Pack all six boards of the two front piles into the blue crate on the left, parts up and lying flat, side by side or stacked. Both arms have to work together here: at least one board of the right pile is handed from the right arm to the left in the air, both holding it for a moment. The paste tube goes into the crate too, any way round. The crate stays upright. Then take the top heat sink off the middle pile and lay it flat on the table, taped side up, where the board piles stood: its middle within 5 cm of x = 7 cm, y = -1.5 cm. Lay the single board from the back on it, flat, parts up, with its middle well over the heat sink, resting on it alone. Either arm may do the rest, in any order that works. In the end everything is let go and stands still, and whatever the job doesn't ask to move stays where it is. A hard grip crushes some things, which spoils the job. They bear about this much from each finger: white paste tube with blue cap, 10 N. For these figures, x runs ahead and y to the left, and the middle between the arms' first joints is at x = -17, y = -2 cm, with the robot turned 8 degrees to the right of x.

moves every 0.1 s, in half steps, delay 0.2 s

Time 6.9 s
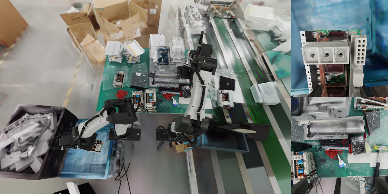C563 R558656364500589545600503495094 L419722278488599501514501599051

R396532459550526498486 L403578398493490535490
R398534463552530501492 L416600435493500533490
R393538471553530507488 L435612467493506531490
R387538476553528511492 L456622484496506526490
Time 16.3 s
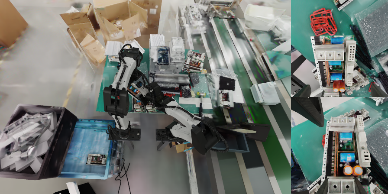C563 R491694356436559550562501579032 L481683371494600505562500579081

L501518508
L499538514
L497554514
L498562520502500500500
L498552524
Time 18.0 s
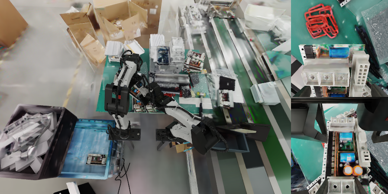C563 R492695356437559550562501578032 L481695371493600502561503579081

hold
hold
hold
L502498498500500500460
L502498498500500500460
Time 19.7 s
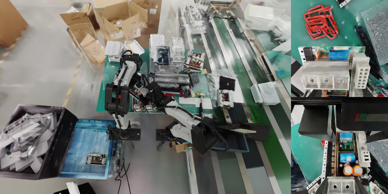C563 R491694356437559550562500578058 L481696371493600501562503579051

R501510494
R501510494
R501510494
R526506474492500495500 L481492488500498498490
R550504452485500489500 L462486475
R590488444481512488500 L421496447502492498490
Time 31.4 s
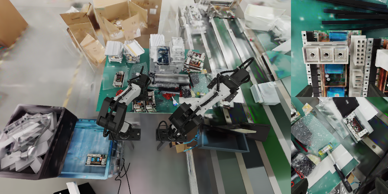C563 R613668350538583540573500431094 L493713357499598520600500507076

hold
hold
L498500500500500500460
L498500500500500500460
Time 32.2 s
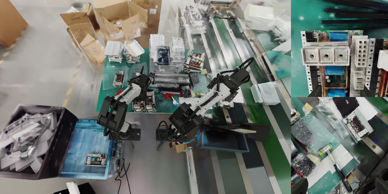C563 R613668350538583540573500431094 L492714357498598520600500507051

L495474488494498503490
L490448479490498503490
L468418483496480500490
L447394491506466497490
L404416478508458497490
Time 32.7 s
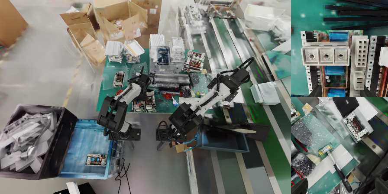C563 R613668350538583540573500431094 L492711356497599517600502508051

L368450459504460500490
L349484443500462502490
L350508433494470501490
L361516426494472499490
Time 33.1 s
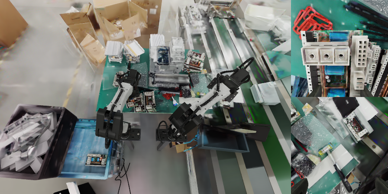C563 R613668350538583540573500431094 L472702355493597522593499536051

L370512431498474498490
L381512422502474498490
L388512415504474500490
L402514406508474501490
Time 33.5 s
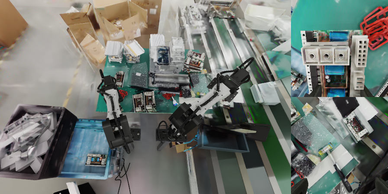C563 R613668350538583540573500431094 L443708338487598512577503564051

L409514401510476503490
L422512392511476507490
L430512386511478509490
L439512379511478511490
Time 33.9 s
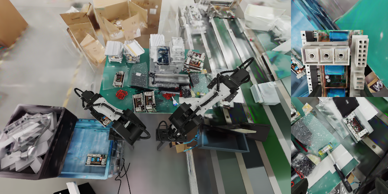C563 R613668350538583540573500431094 L430712320486599507558502581051

L441510375509478513490
L443514370507478513490
L442518366505476512490
L438520363503472514490
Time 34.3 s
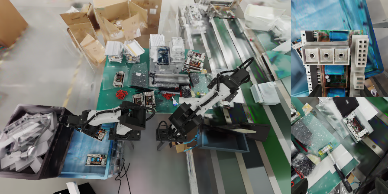C563 R613668350538583540573500431094 L422716296484599504535501594051

L428514360502470518490
L411518355496470524490
L401524348493472531490
L412560387491486531490
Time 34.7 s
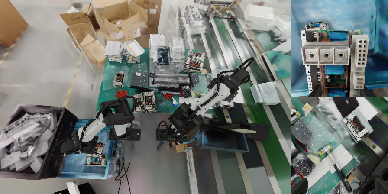C563 R613668350538583540573500431094 L419725273488599502510499599051

L425590424490498529490
L447602464494506523490
L469608487498508518490
L484588495499508514490
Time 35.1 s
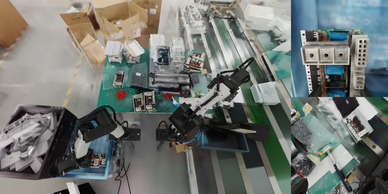C563 R613668350538583540573500431094 L413741260483599498501502600051

L485570493499506514490
L487546493499504514490
L492534495501504512490
L490516499503504512490
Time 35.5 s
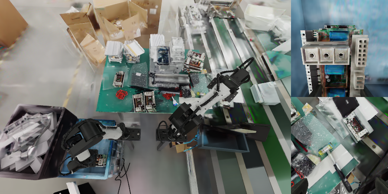C563 R613668350538583540573500431094 L416756261485599500502501600051

L486506499503504510490
L482498500503504510490
L484496501505506510490
L486498505505506508490
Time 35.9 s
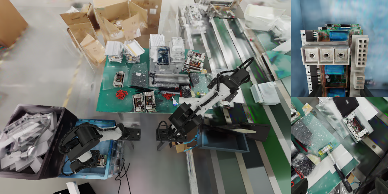C563 R613668350538583540573500431094 L416758260484599499501502600051

L488498505505506508490
L488498503505504506490
L492498503504502504490
L494498501
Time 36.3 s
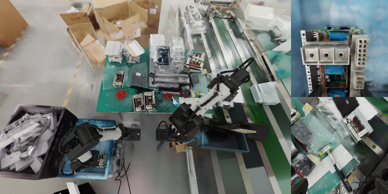C563 R613668350538583540573500431094 L415758261482598500503500600051

L496498498
L496498496
L498498496
L498498496
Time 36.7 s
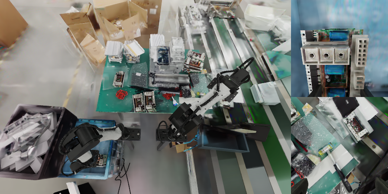C563 R613668350538583540573500431094 L415758261481598502504499600051

L498498496
hold
hold
hold
hold
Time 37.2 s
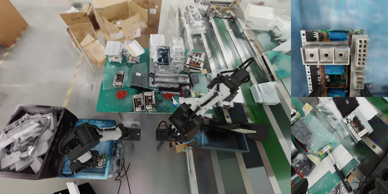C563 R613668350538583540573500431094 L414758261480598501504500600051

hold
L500508500498500500490
L498516498498500502490
L500522500
L500522500498500502490
L496512496496500502518
L494506495496500504518
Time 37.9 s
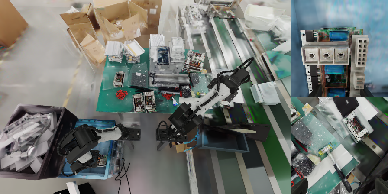C563 R613668350538583540573500431094 L416761262482598503503498600051

L494502495496500504516
L496502496
L498502498
hold
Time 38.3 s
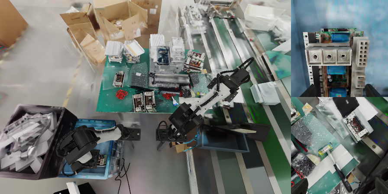C563 R613668350538583540573500431094 L415761261481598502504499600067

L511476509504500496500
L526450520509500489500
L544406524509502487500
L558370525511504489500
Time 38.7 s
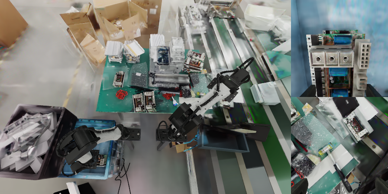C563 R613668350538583540573500431094 L415760261481598502504499600067

L558350525509508489500
L561348533513512487500
L552362572513518485500
L545372601511522487500
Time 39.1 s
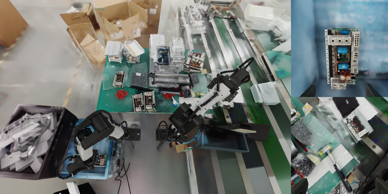C563 R613668350538583540573500431094 L418737259479598500505501600067

L550404640511522487496
L552428664509520485500
L559450668509512485500
L571466667507504483500
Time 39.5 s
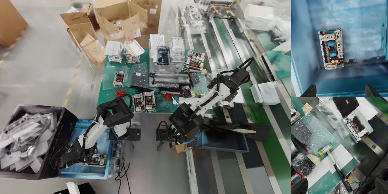C563 R613668350538583540573500431094 L418718274476597502520503598064

L574476658502500482500
L569476649499498484500
L570476636497498486495
L565468627493496491495
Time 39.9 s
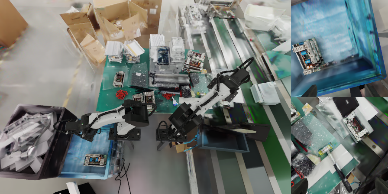C563 R613668350538583540573500431094 L423711305478597511538499593064

L568456617492496497500
L574450612492498501500
L598458590492498501500
L613462573492498503500
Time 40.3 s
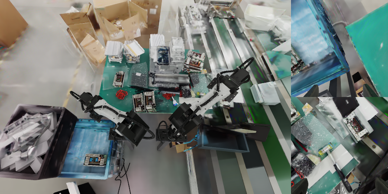C563 R613668350538583540573500431094 L435707331484598514552496585060

L627466549492500505495
L631468535495500506495
L636470522495500506500
L636470516497500508500
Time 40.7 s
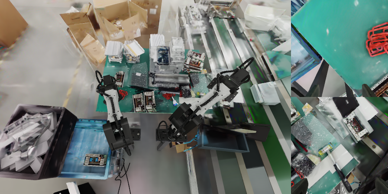C563 R613668350538583540573500431094 L458702346488598516565496576055

L636472516497502508500
L636472516499504510500
L634474517499506510500
L632476517501510512500
